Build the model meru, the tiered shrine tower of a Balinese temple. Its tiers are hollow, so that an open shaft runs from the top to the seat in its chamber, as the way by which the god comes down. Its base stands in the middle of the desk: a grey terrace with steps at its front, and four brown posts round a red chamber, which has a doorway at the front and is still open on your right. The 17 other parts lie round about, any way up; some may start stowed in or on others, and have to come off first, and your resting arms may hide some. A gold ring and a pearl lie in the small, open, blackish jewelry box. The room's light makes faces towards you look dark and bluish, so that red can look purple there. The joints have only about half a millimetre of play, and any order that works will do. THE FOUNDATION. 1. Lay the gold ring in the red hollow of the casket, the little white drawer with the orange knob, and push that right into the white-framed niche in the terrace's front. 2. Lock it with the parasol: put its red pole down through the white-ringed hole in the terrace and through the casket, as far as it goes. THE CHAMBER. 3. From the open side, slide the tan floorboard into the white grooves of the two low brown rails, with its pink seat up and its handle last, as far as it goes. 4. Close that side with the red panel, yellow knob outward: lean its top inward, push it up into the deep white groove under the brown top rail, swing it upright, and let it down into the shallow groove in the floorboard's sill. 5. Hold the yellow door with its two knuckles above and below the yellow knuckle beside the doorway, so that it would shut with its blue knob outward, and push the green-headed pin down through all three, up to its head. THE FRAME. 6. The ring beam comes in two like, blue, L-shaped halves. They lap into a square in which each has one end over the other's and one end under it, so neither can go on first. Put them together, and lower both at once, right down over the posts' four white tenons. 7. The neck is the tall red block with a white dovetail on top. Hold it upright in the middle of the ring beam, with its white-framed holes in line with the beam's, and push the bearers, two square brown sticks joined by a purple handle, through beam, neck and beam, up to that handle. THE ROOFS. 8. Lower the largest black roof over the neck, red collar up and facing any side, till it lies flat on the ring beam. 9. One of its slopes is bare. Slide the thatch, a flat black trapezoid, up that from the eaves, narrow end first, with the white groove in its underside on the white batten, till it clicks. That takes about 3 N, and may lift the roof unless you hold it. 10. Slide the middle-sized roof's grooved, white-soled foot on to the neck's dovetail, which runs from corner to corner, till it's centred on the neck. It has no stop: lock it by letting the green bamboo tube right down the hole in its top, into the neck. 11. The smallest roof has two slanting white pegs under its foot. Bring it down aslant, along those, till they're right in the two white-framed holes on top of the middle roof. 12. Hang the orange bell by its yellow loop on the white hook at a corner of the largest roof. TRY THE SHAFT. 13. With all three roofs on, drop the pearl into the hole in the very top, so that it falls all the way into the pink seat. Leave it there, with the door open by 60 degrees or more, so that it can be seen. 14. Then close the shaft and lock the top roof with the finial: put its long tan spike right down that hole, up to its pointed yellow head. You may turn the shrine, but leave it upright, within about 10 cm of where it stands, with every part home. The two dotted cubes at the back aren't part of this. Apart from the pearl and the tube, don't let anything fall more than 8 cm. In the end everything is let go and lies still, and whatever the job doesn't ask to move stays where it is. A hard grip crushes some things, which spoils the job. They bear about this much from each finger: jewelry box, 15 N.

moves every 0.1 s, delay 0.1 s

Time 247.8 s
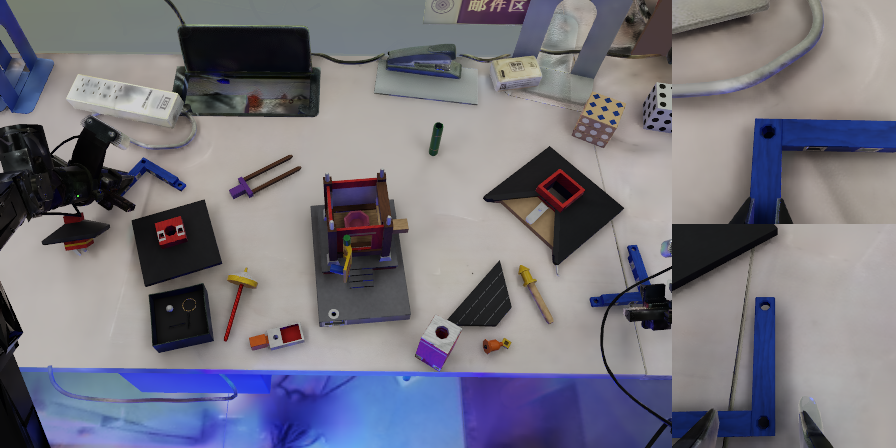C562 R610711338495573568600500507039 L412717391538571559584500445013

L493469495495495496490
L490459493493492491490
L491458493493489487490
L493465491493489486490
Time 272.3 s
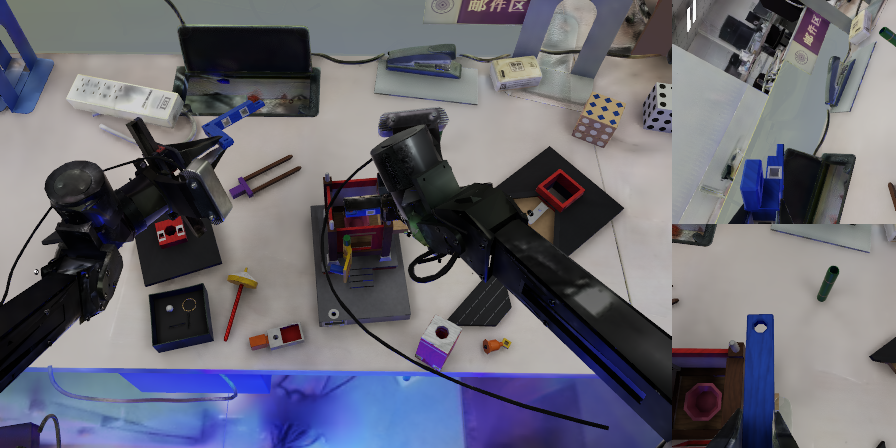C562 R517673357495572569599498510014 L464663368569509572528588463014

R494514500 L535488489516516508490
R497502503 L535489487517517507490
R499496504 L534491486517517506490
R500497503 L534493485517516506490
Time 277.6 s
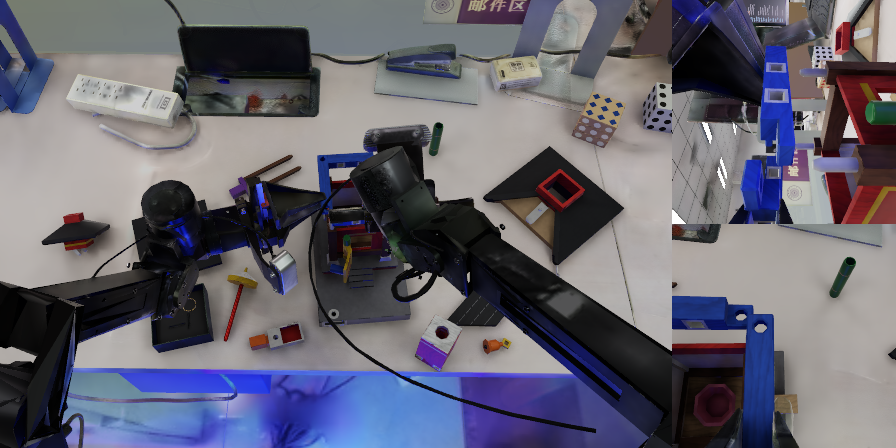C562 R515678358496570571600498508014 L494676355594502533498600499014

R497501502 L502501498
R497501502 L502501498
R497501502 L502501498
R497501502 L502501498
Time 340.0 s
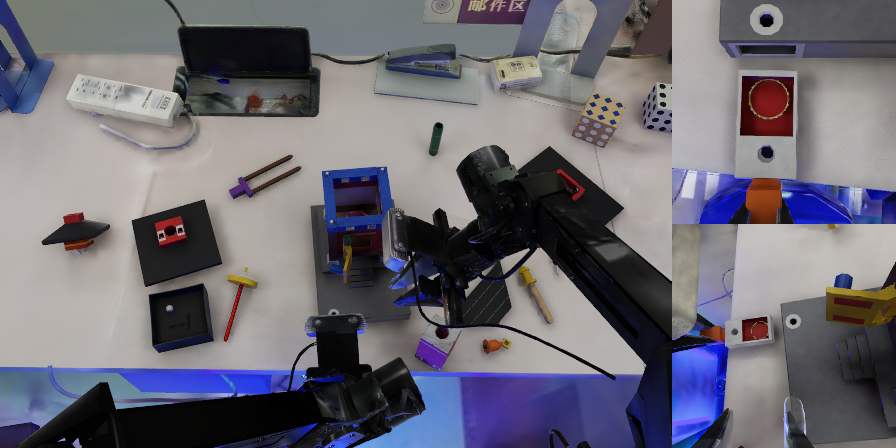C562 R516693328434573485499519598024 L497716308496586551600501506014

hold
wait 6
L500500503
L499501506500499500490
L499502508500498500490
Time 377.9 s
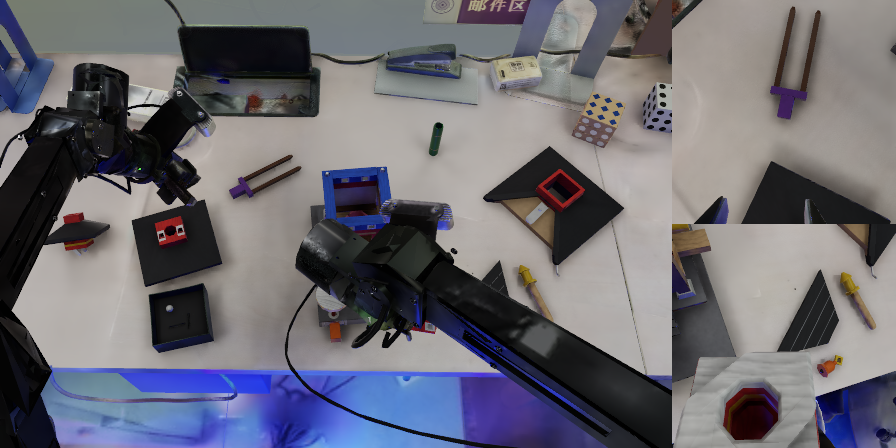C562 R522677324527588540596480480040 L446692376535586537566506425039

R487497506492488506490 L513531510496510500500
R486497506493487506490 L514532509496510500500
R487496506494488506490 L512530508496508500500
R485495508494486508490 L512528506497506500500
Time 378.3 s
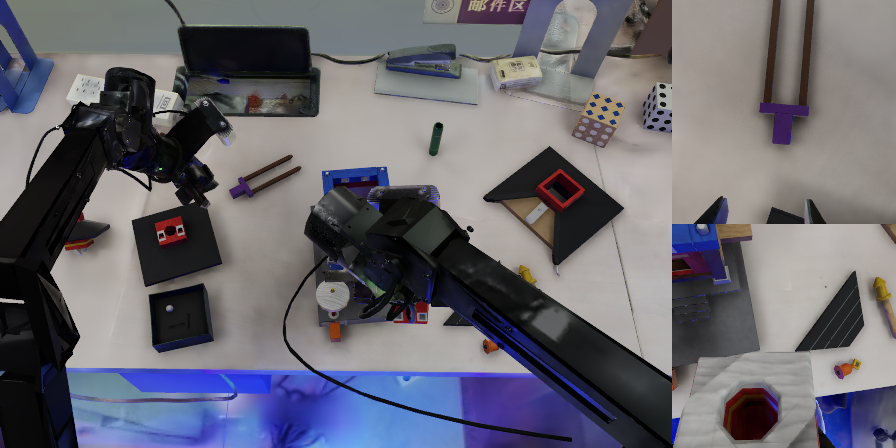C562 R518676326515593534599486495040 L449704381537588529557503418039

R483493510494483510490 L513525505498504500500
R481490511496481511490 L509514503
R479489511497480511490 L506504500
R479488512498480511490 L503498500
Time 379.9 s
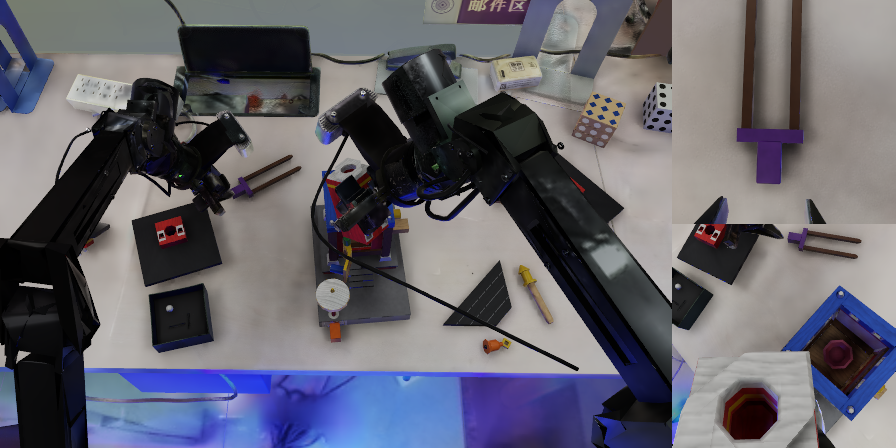C562 R501656344447581524561518577040 L453711382539589526554501416039

R489478510512481511490
R490479509512481511490
R491479510513481511490
R492481509514481511490
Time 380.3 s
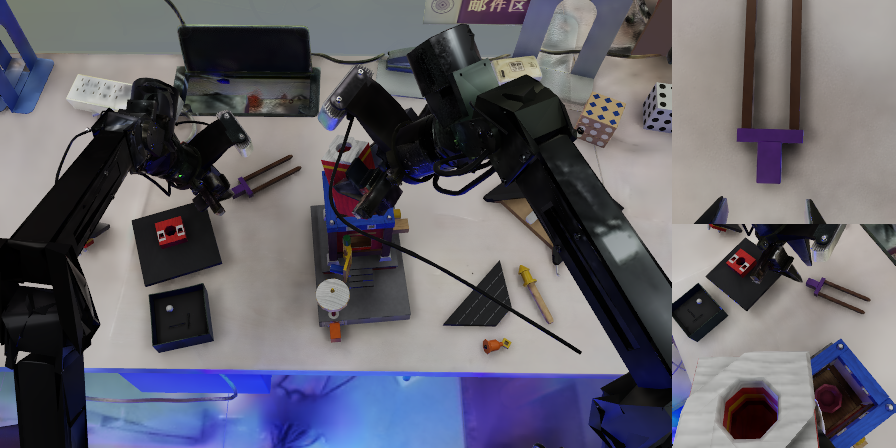C562 R499651349434572522543512590040 L453711382539589526554501416039

R493482509514480511490
R494487510513480511490
R495492509513480510490
R497504510511479510490
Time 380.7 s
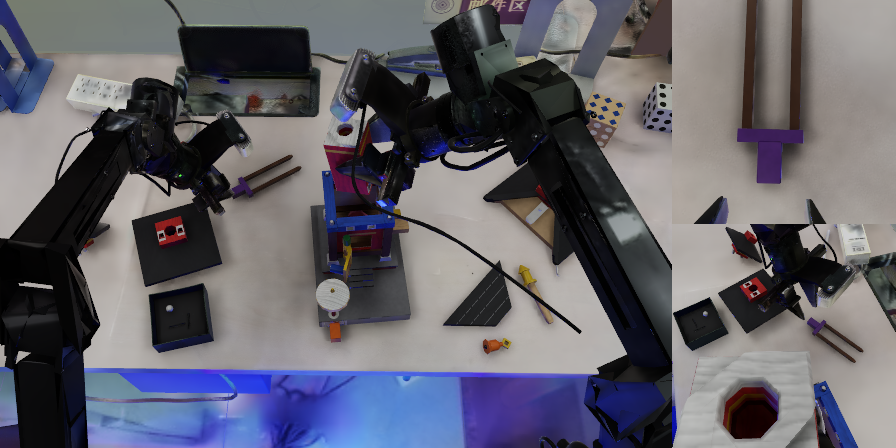C562 R499649353424563516522501597040 L453711382539589526554501416039

R498512512509478511490
R499521510505482510490
R499521505501487509490
R497515502500490508490
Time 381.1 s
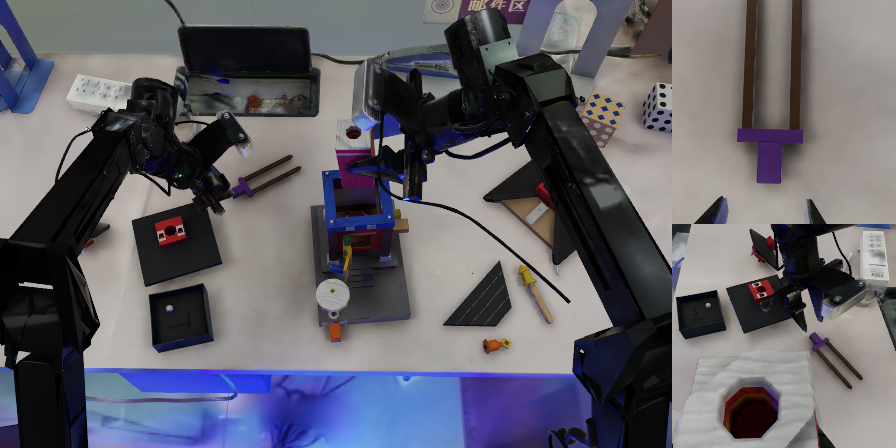C562 R501659358418557504504498600040 L453711382539589526554501416039

R497510502500491508490
R497506500500493507490
R498503499499494506490
R497500498499495507490
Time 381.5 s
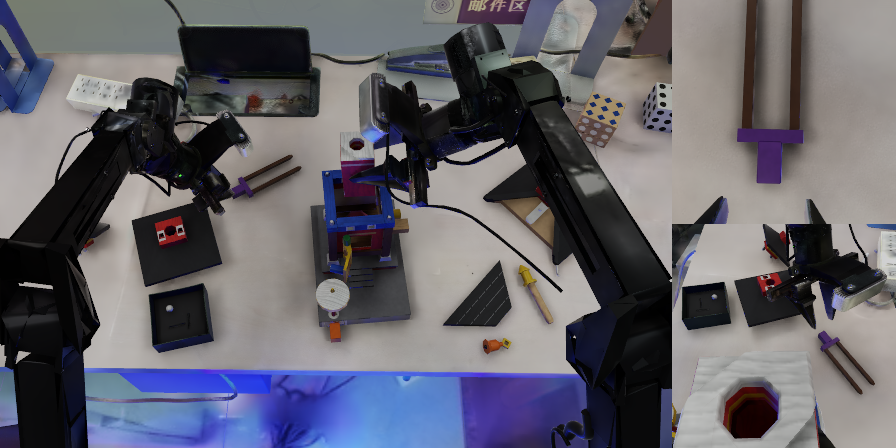C562 R501665360416554499497498600040 L453711382539589526554501416039

R497501498499495506490
R498500499499496506490
R498499498499496506490
R497498498499496506490
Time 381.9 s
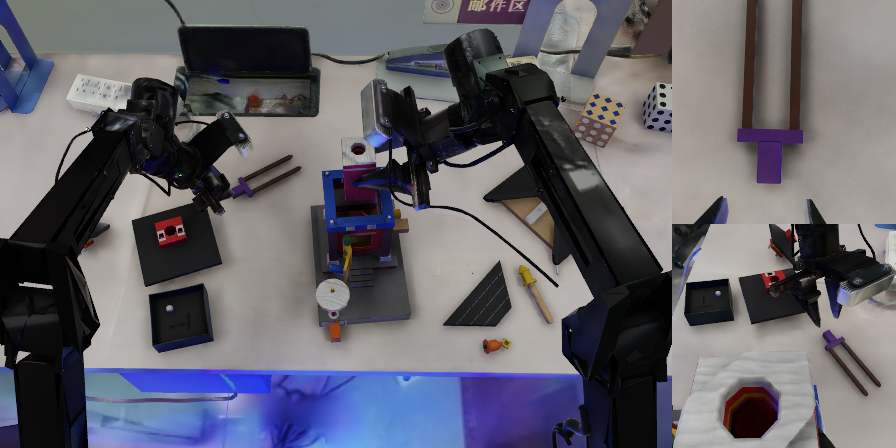C562 R502668360415553496495499600040 L453711382539589526554501416039

R497500498499496506490
R497498498499497506490
R497494497499497506490
R496492497500498505490
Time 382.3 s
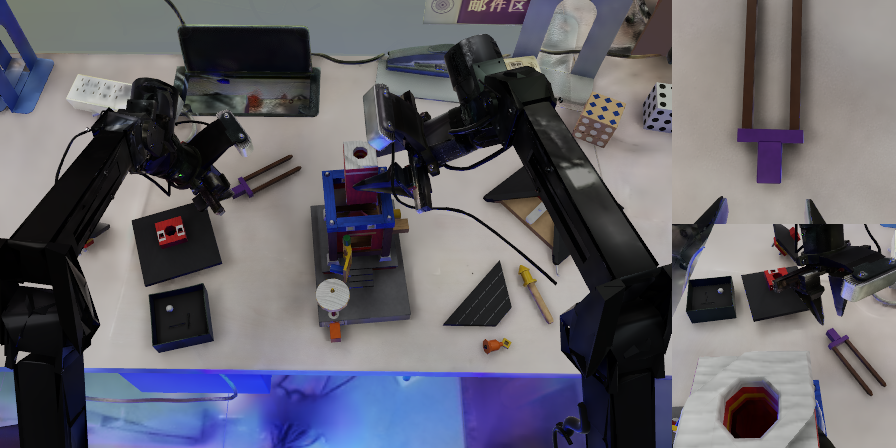C562 R502670360415552494493500600040 L453711382539589526554501416039

R496491497500498505490
R496491497500498505490
R496490497500498505490
R497491498500498504490
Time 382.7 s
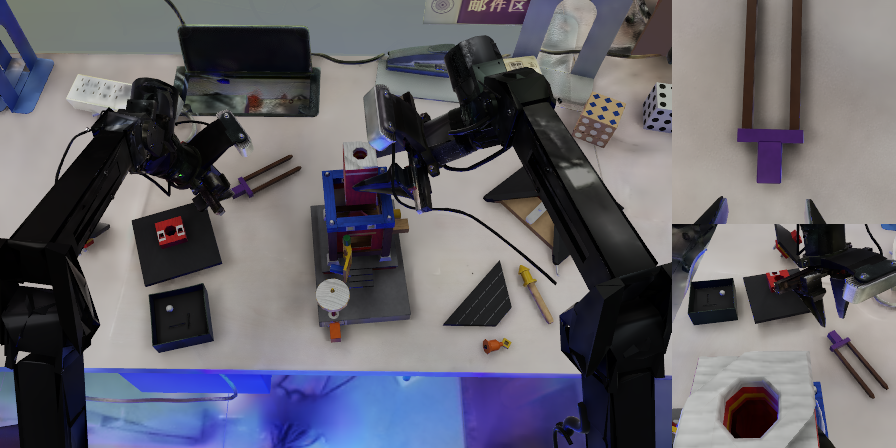C562 R502669360414550493492500600040 L453711382539589526554501416039

R498494499
R499498499
R500502500
hold
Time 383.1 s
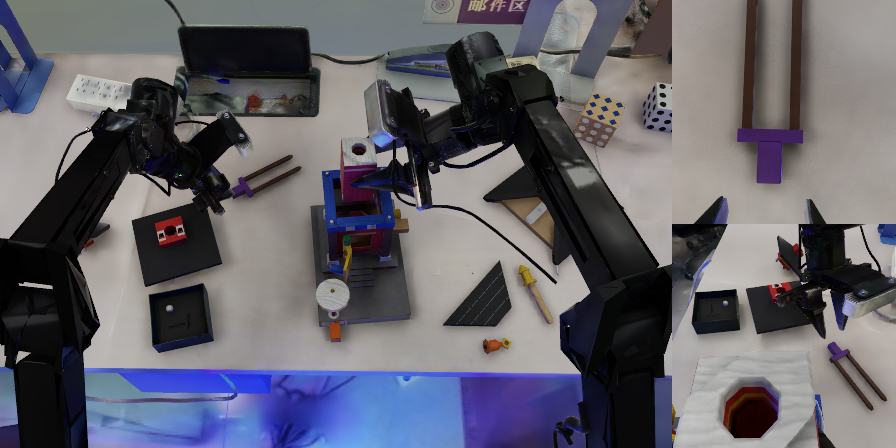C562 R501668360413548493491500600040 L453711382539589526554501416039

hold
hold
hold
hold
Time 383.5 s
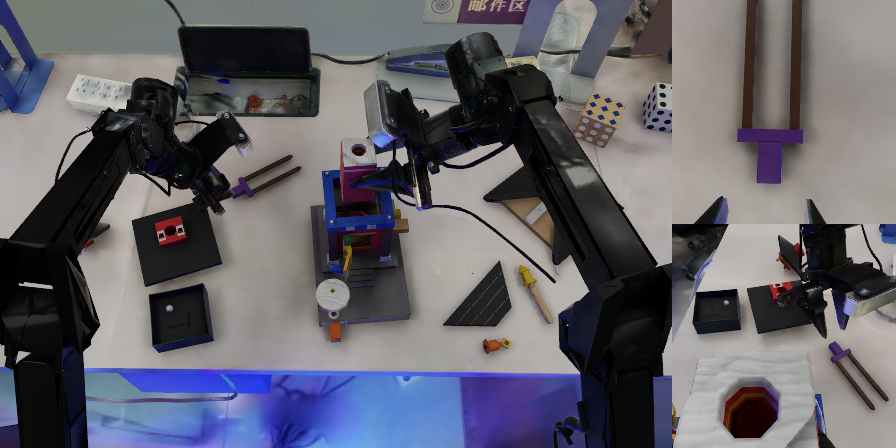C562 R501668360413548492491500600040 L453711382539588526554501416039

hold
L503506502
L505510503
L504512504
L504514504
L503514503
L503512503
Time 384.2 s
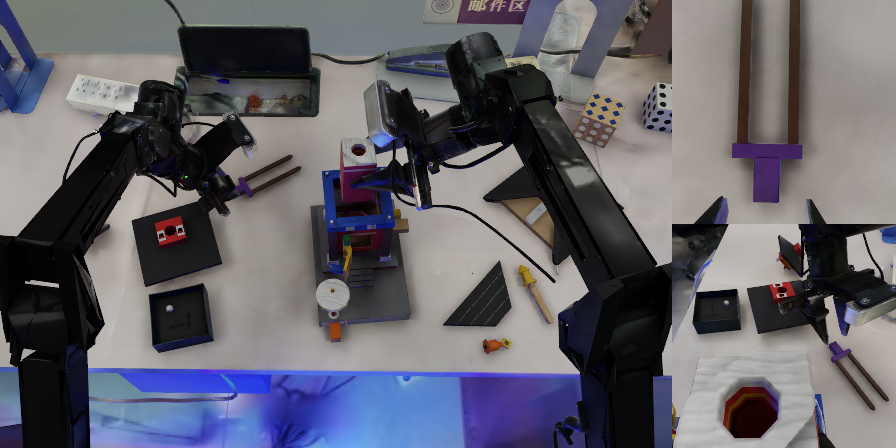C562 R501668360413548492491500600040 L455714383539588526553502415039

L502511503
L502512503
L502513503
L501511503
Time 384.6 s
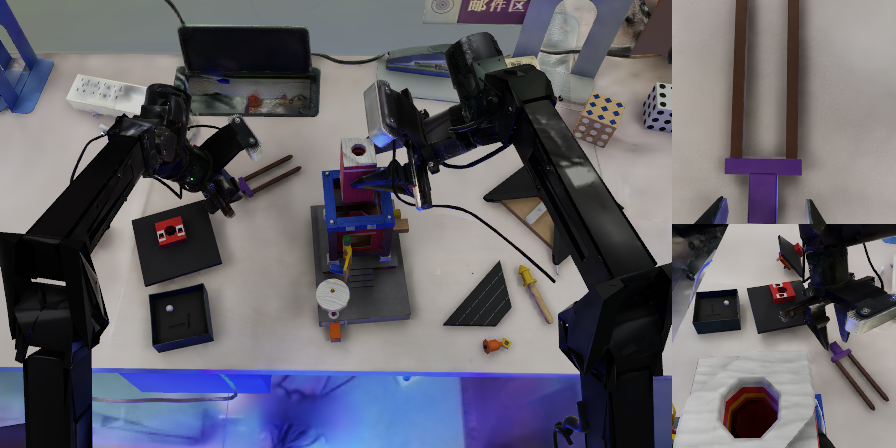C562 R501668360413548492491500600040 L456716384539588526553501415039

L499508502
L499506501
L499506501500500500467
L499506501500500500467
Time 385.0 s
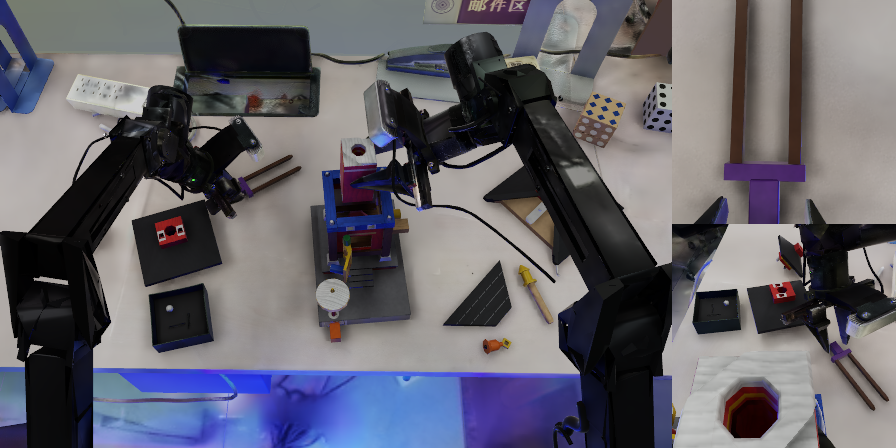C562 R501668360413548492491500600040 L456717384539588527554502416026

L499506501499500500481
L500505499499500500494
L499505498499500500494
L499505498499500501494
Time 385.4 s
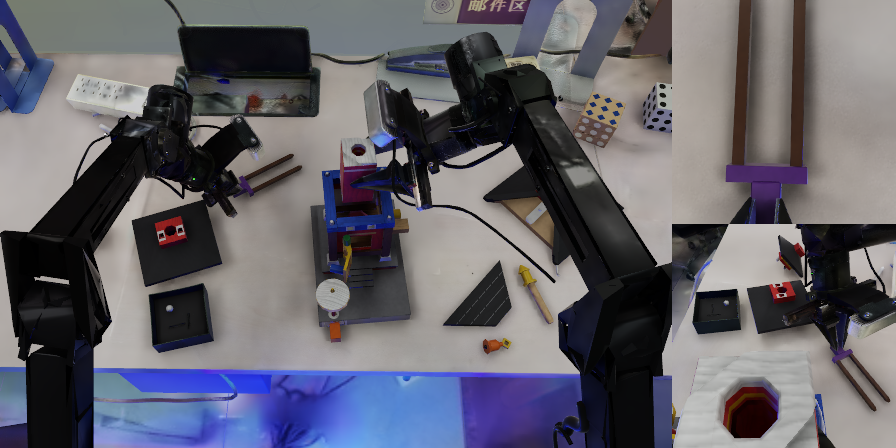C562 R501668360413548492491500600040 L457717385541587527553501415013

L498505498
L497504499
L498504499
L498504498
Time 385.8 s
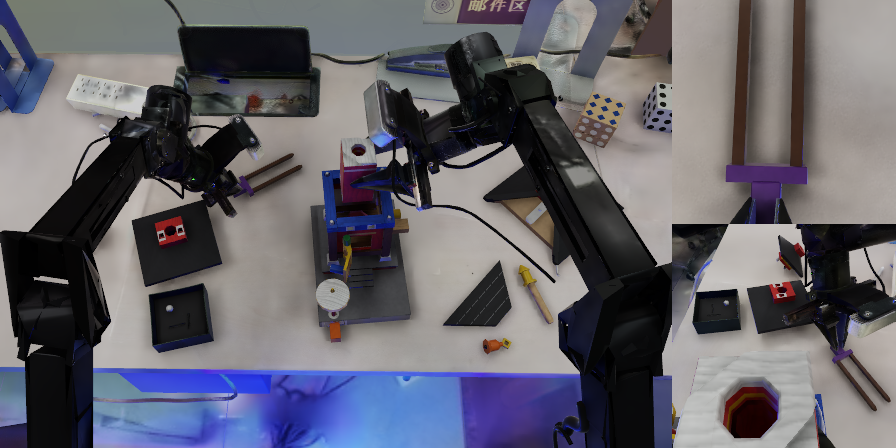C562 R501668360413548492491500600040 L457717385540587527553502415013

L498504498
L498503499
L498503499
L498503498
L498503499
L498503499
L498503499
L498503499
L498503499
L498503499
L498503499
L498493499
L499484499
L502468490499504500490
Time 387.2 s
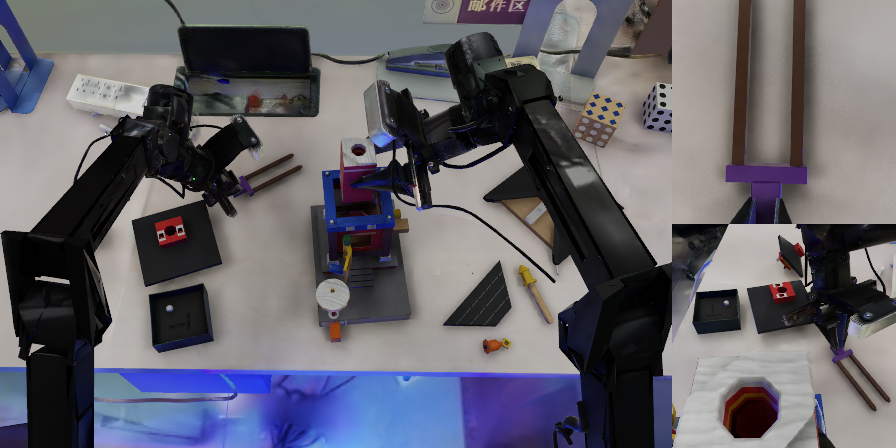C562 R501668360413548492491500600040 L456717384538589526554502416013

L505452485500509498490
L510441478503514496490
L515436474505518495490
L517439469505520493490
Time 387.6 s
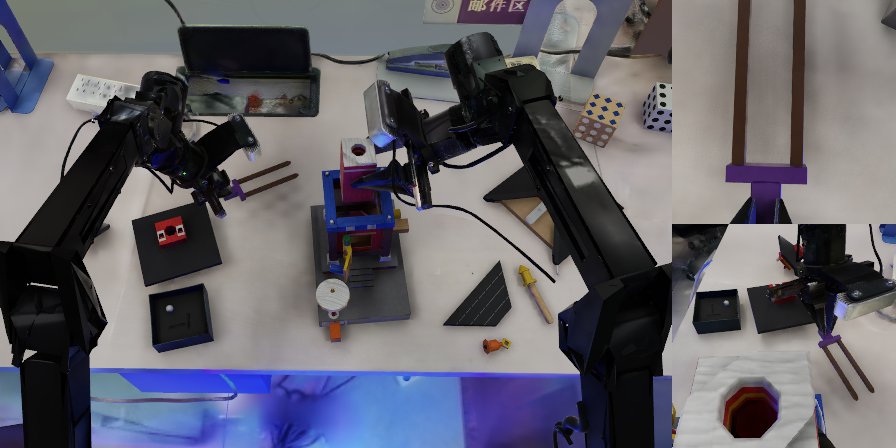C562 R501668360413548492491500600040 L456703375537591518543500410013

L517444465504521493490
L516445463504521492490
L515447462504521492490
L513462474504515492490
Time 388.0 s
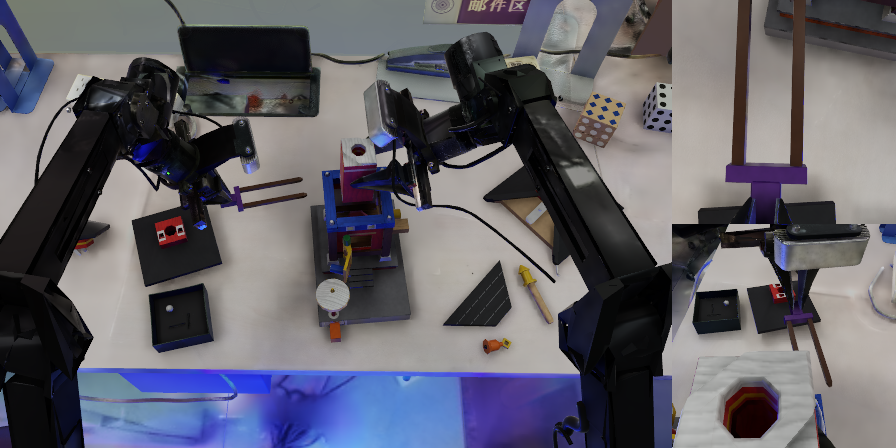C562 R501668360413548492491500600040 L459689361542590507519498402013

L511477486504509492490
L510487493504505493490
L510487495505505493490
L510483498506504492490
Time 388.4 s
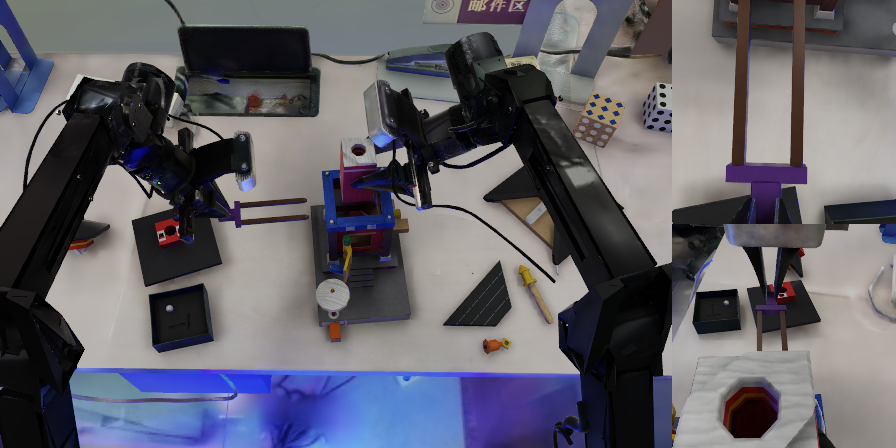C562 R501668360413548492491500600040 L459688356543590503511497401013

L510482501506503492490
L510482502505502493490
L509482503505501493490
L509483503505501493490
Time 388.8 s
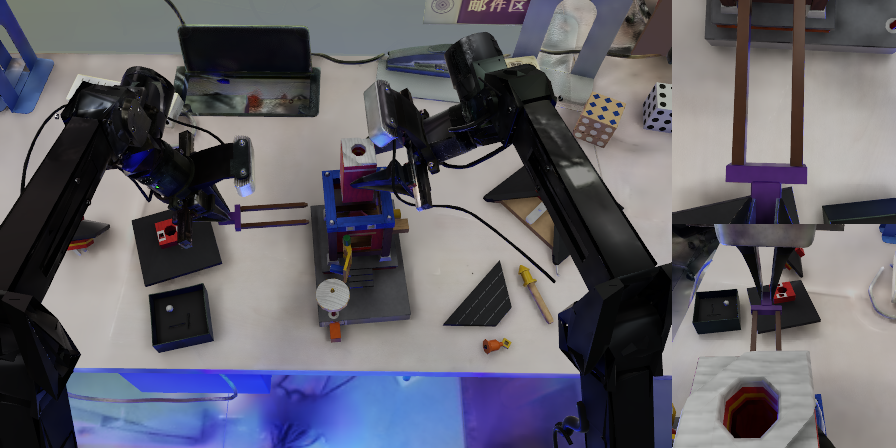C562 R501668360413548492491500600040 L459688355544590503510498401013

L509483503505501493490
L509482503505501493490
L507486502503501495490
L504492502502501497490
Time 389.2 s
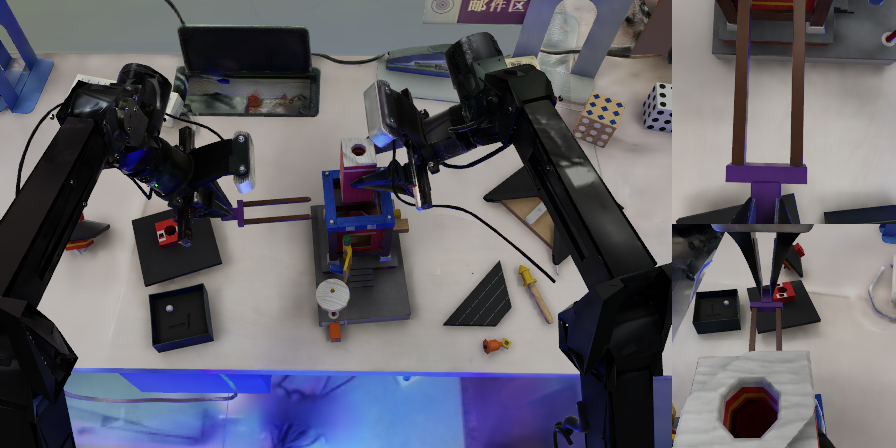C562 R501668360413548492491500600040 L461684356548587505509501400013

L502497501
hold
hold
hold
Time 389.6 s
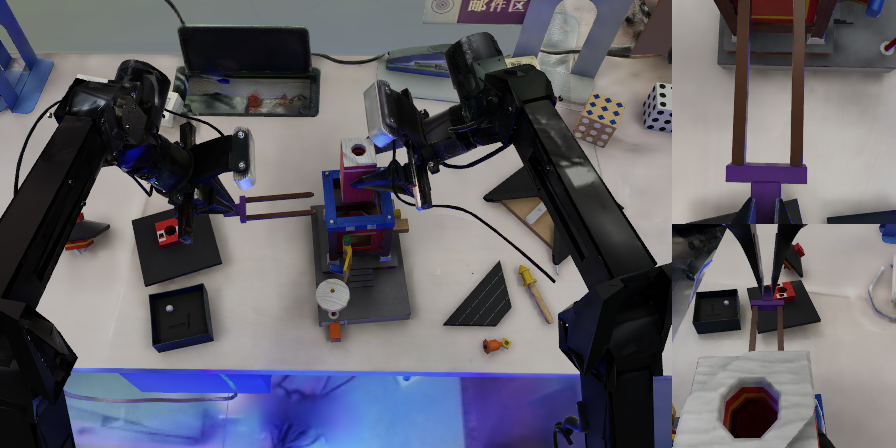C562 R501668360413548492491500600040 L462684356549587506509502400013

R500505500 L502499501
R501510500500501499490 L504499501501500500490
R501512500 L505499501
R500508500 L505500501
R500503501 L502500501
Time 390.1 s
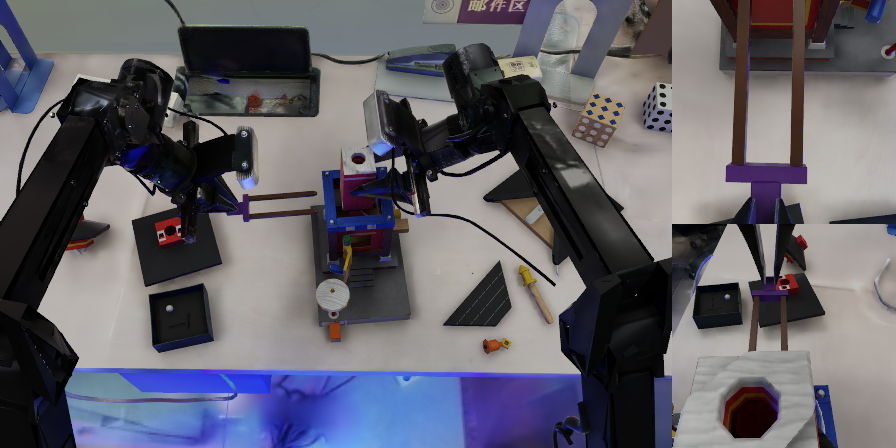C562 R501673359413548492491501600040 L463683356550587506508503400013

R500503501 L501500501
R501504501 L501500501
R501504501 L501501502
R501504501 L501501502
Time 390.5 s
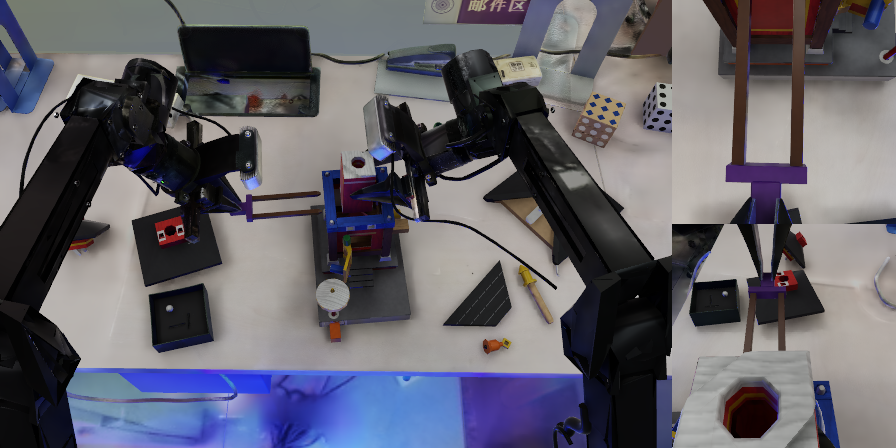C562 R501675360413548492491501600040 L464683356550586506508503400013

R501505501 L501501501
R501505501 L501502501
L500502501
L500502502
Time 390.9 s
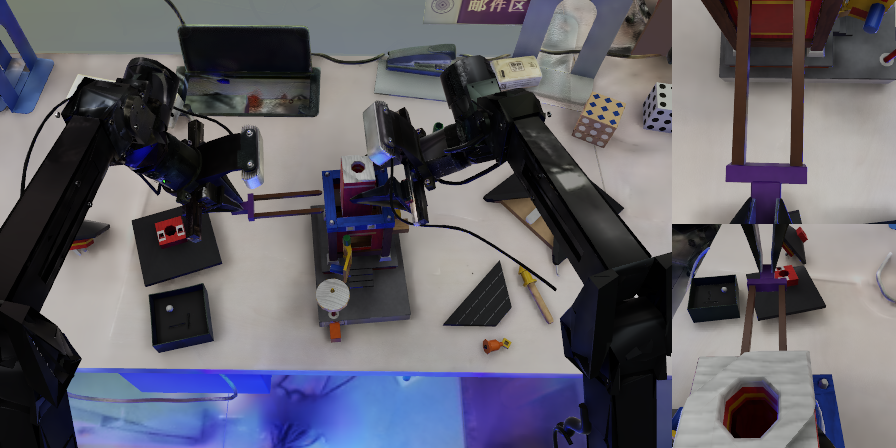C562 R501677360413548492491501600040 L465683356550586506508503400013

R501498500 L500502501
R501498500 L499502501
L499502501
L499502501
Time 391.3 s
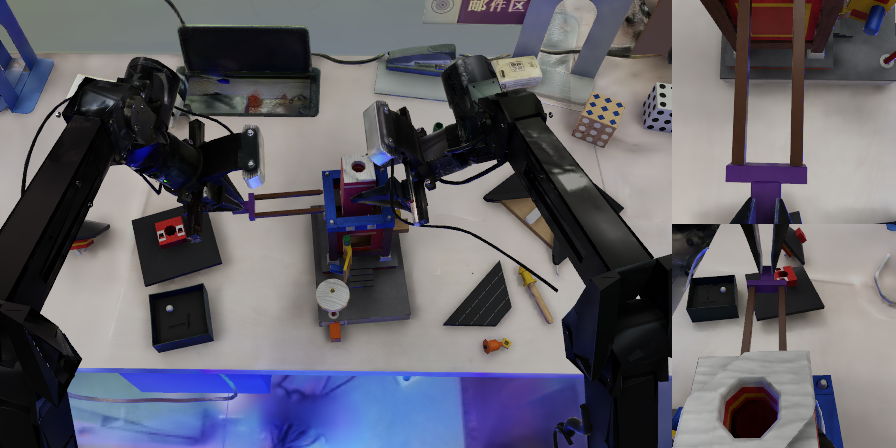C562 R501676360413548493492500600040 L465683356550586507508503400013

L499502501
L499502501
L499502501
hold
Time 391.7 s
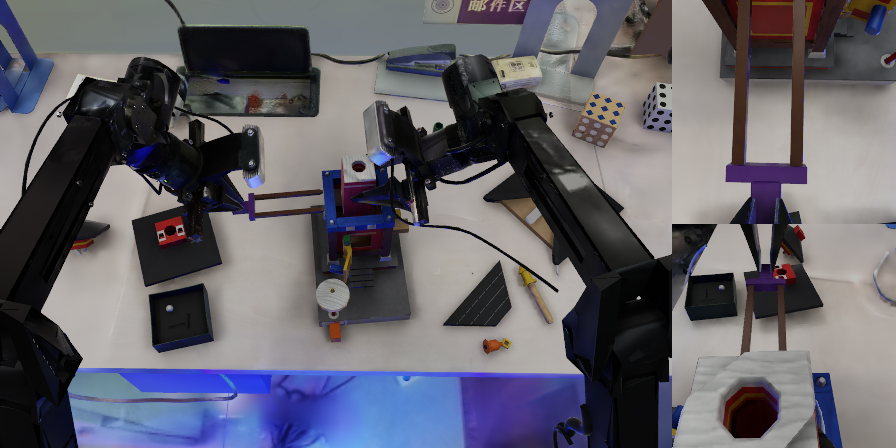C562 R501676360413549493492500600040 L465683356550587506508503400013

hold
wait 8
L504500500
L508500500
L507500500
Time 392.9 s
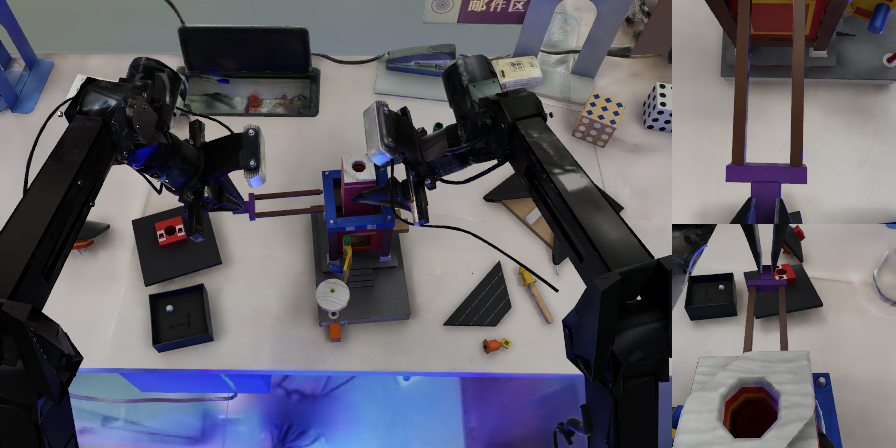C562 R501676360413549493492500600040 L466683356549587507508503400013

L506500500
L507499500
L507499501
L507499500
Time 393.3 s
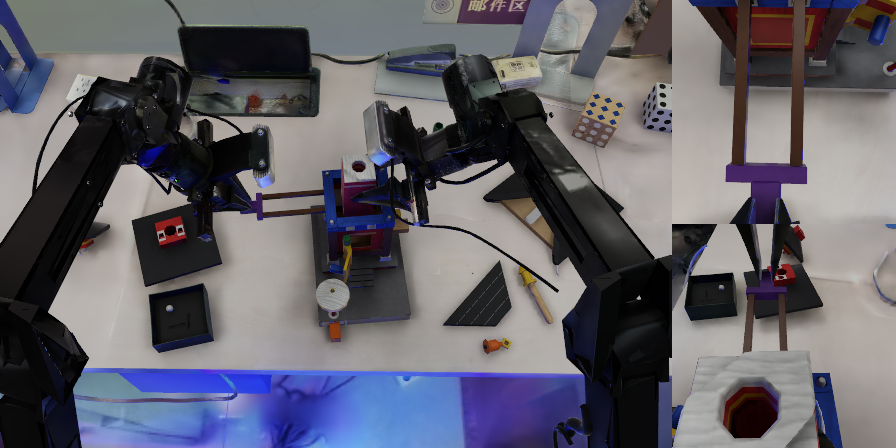C562 R501676360413549493492500600040 L468683357549587507508503400013

L507499500
L507499501
L505500501
L502500500
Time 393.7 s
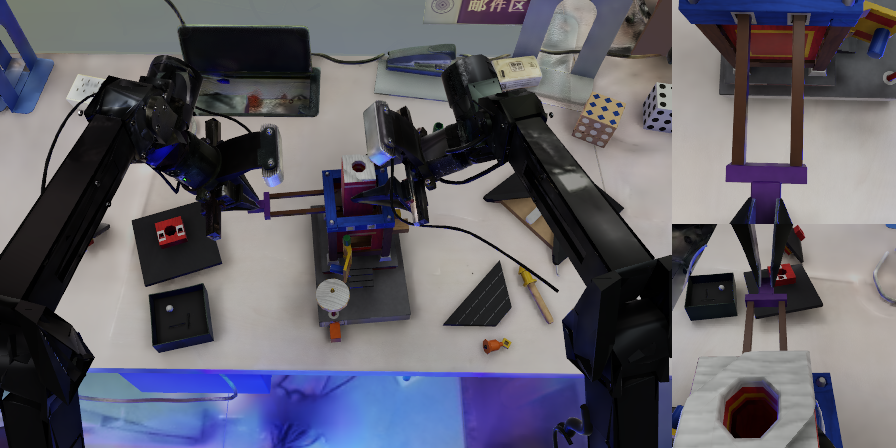C562 R501676360413549493492500600040 L470683357549587506508503400013

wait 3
L503499500
L505499500
L505499501
L505500501
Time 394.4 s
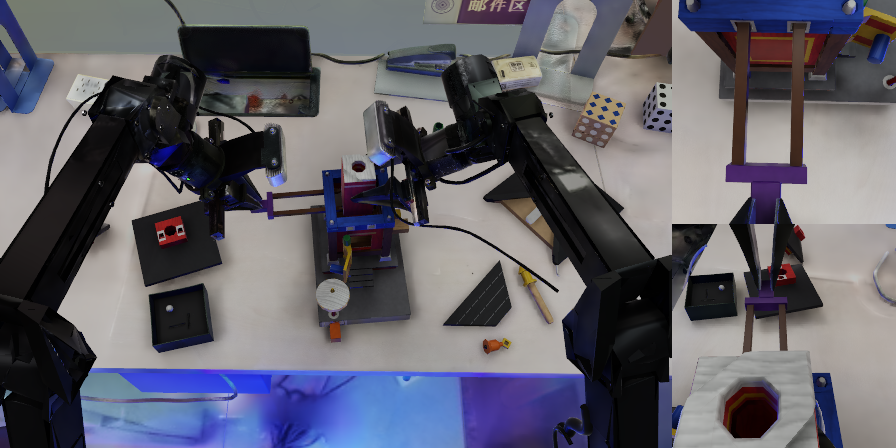C562 R501676360413549493492500600040 L472683357549587507508503400013

L506500501
L507499501
L507499501
L508499501
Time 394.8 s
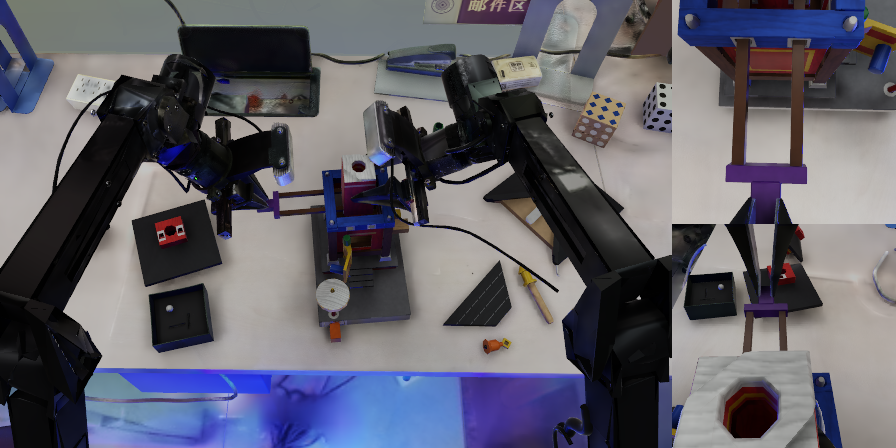C562 R501676360413549493492500600040 L473683357549587506508503400013

L507499501
L507499501
L508499501
L507499501
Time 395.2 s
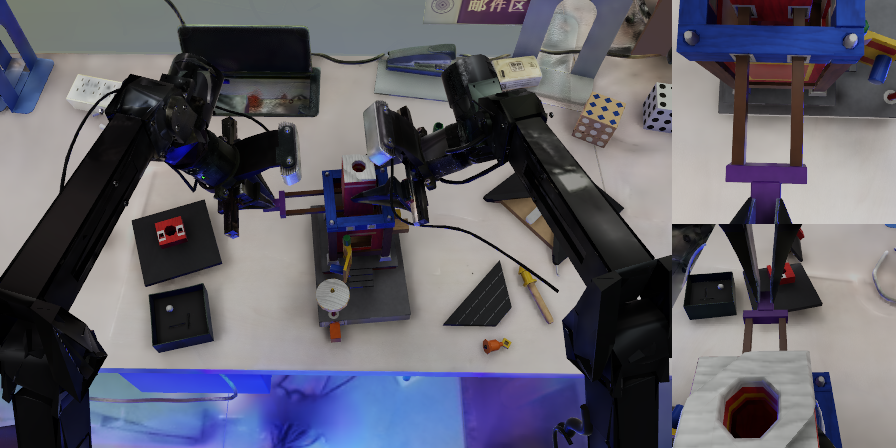C562 R501676360413549493492500600040 L476683357549587506509503400013

L504499501
L503499500
L502499500
L502499500
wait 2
L506499501
L510499501
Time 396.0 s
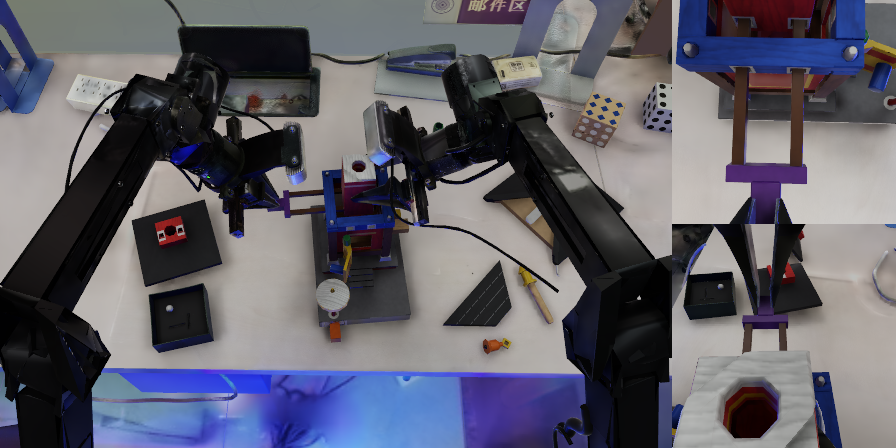C562 R501676360413549493492500600040 L477683357549587506509502400013

L513499501
L513500501
L512500501
L512500500500500501490
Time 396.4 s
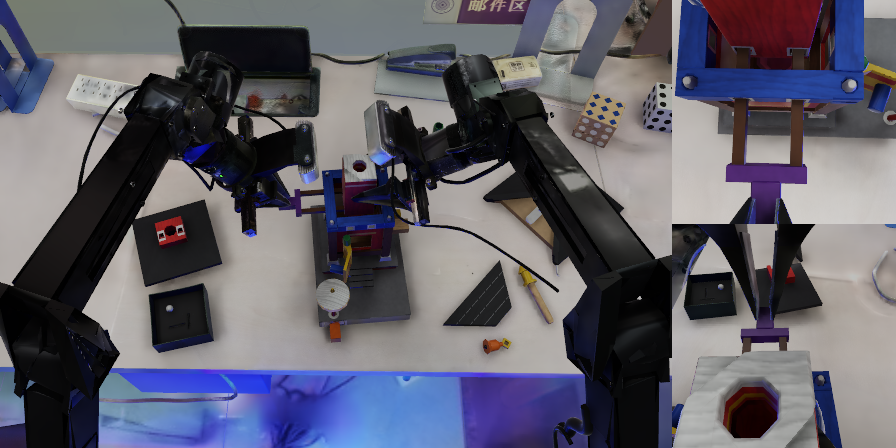C562 R502676360413549493492500600040 L482683358549587507508503400013

L509500500
L507500500
L507500500
L508500500
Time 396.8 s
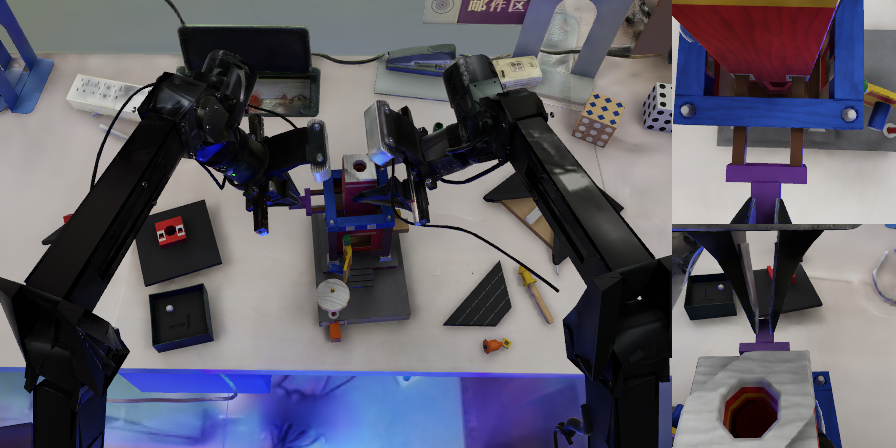C562 R501676360413549493492500600040 L485683358549587507508503400013

L507500501
L507500500
L505501500
L504501500
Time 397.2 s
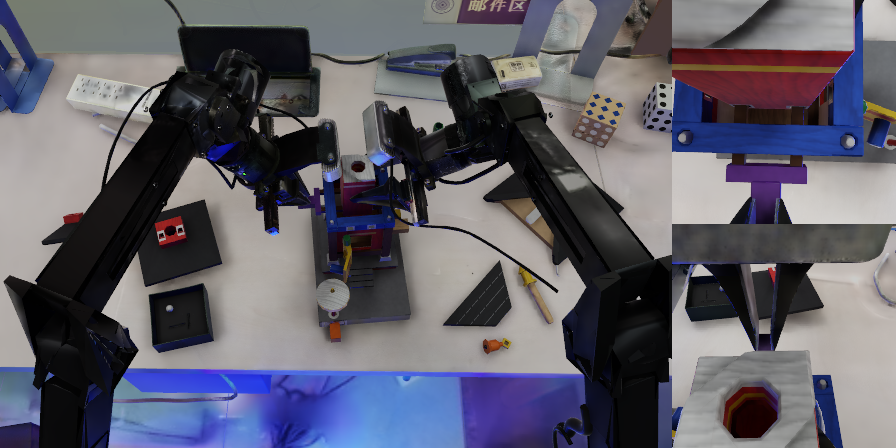C562 R501676360413549493492500600040 L487683358549587507509503400013

L506500501
L505500500
L502500500
hold
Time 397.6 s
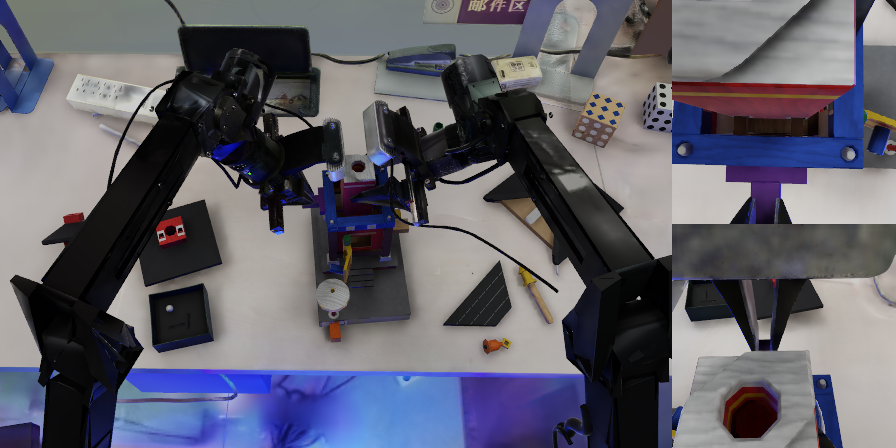C562 R501676360413549493492500600040 L488683358549587506509503400013

hold
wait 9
R501500501
R503500501
R502500500
